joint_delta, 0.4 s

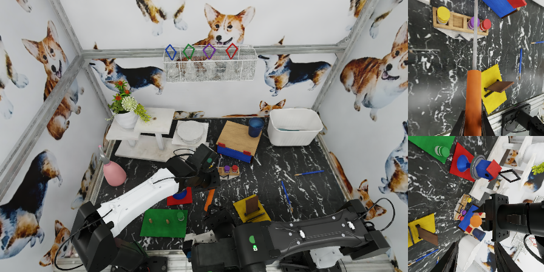R joints 96 94 92 -73 53 -32, 97 38 264, 77 24 -59, 48 39 79, 43. L joints -46 83 71 -47 6 -51, 239 28 182, 28 -44 -86, -2 -89 45, 16. Camera -129 67 884, 65 -1 -76, -3 -100 -1

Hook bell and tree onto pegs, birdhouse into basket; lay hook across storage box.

R476498474558488464499 L500500500500500502484
